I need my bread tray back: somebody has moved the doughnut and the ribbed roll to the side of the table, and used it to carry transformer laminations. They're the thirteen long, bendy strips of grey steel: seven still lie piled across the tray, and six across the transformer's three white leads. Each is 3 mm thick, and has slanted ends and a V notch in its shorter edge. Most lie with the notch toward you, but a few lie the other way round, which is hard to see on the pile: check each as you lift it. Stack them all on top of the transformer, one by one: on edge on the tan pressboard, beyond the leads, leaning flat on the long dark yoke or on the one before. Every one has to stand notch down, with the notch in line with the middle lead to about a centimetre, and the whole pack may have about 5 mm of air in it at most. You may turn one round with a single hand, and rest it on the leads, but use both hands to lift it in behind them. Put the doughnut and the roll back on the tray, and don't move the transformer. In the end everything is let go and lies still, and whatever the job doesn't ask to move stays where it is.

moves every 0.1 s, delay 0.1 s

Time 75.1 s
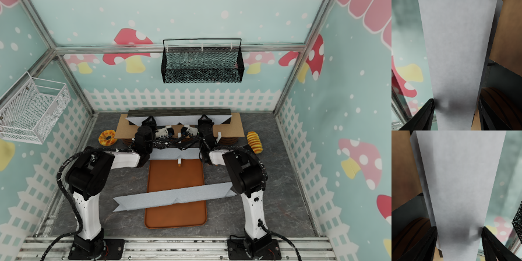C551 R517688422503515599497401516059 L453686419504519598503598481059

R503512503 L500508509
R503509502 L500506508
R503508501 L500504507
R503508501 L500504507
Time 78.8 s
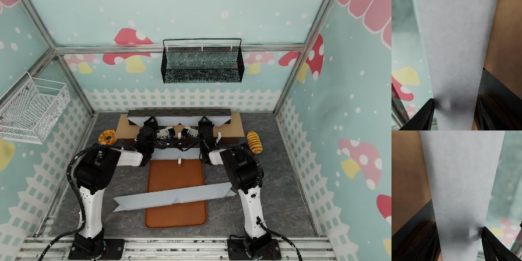C551 R518693424502516599498401516059 L453690423504518598501598482059

hold
hold
R500500500500500498528 L500500500499500499528
R500500500500500498528 L500500500499500499528
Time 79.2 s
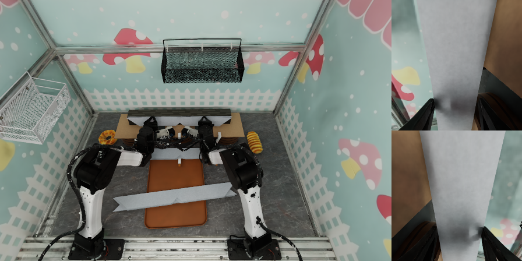C551 R518694425502517599495402517070 L453690423504517598499599483070

R500496500501500502516 L500500499499500498516
R499489500503500505500 L502503498498500497500
R499489500503500506500 L502503498498500497500
R499489500503500506500 L502503498498500497500
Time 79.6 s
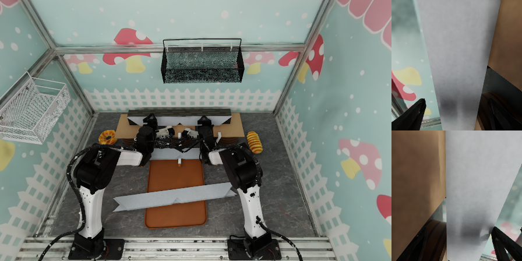C551 R518696425503518598491402518086 L453690423503517599499599483086

R499490496503500506500 L502503493
R499491491503500505500 L502504489
R500490482502500503500 L500502480
R500488474500500502500 L500499471497500500500
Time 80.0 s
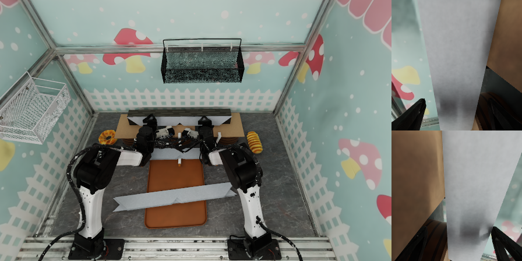C551 R518696424502518598494402518086 L452691423503518598501598482086

R502482466493501501500 L501486463492500499500
R501477460487501501500 L503474458487500498500
R499476468489501501500 L501478466488500499500
R499479470486502502500 L499490467483499500500
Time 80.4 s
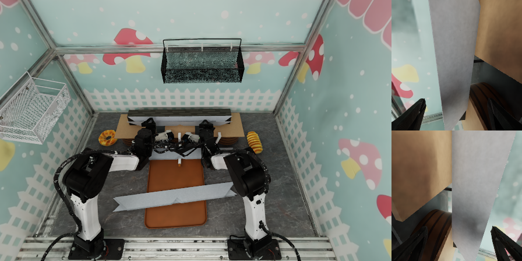C551 R519690413501526596495404526086 L454683412505524597503597476086

R501493469481502500500 L498511465475499502500
R502503468475502499500 L499521464470499503500
R501499470475501499500 L501513465470499501500
R500494474475501500500 L503506469472499500500
